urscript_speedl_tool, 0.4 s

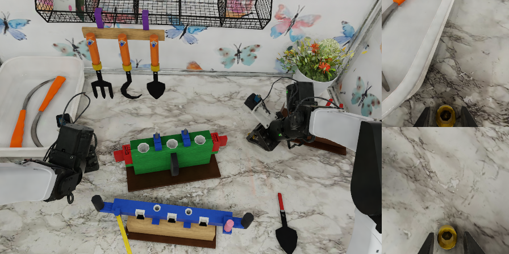R 226 675 480, -42 82 39, 69 0 73, 36. L -255 674 397, -21 70 68, 95 0 30, 36. Camera 698, 5 80 60, 100 -6 0

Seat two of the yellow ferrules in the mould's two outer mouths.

speedl(in_tool([0.000, 0.000, -0.001, 0.00, 0.00, 0.00]), a=5) # right
rq_move(160) # right
speedl(in_tool([0.002, 0.000, 0.000, 0.00, 0.00, 0.00]), a=5) # left
rq_move(160) # left
